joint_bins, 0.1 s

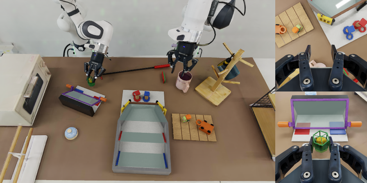R joints 65 -23 -32 -164 -96 127 135, 400 -272 72, 73 -30 -62, -39 -92 -1, 36. L joints -52 -18 21 -129 11 131 0, 501 195 253, 29 -12 -95, -52 -86 -5, 46. Camera 1060 -9 886, -58 1 -82, 1 100 1

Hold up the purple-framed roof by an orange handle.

128 126 128 127 128 128 128 0 125 132 128 129 124 134 139 135
